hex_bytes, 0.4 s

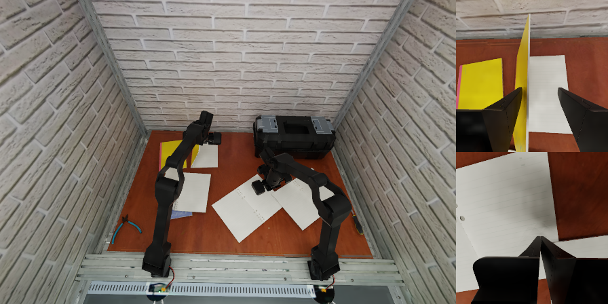R 208 850 458, -3 100 5, 92 0 40, 0. L -126 758 692, -9 81 58, 100 9 3, 48. Camera 890, 1 78 63, 100 -1 0

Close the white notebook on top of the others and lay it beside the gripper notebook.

7FE7FA8007F47FB7FDFFF7A88D98657978287B771C
